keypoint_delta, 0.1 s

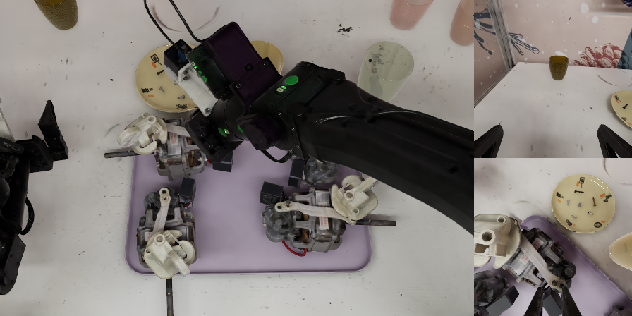R -41 593 345, -40 83 40, 70 -1 72, 17. L -322 600 368, -14 16 98, 99 0 14, 91. Camera 728, 0 90 44, 100 0 0

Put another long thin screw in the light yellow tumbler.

R499512503498502497505502503 L500500500
